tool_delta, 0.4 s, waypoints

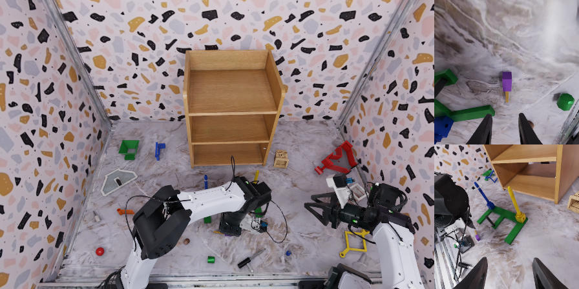R 307 695 352, -74 40 53, 66 34 67, 50. L 46 822 321, -18 98 4, -16 1 -99, 28. Camera 883, 1 77 64, 100 -2 0

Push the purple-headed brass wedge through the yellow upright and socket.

R500500500500500500501 L495503504500497502499
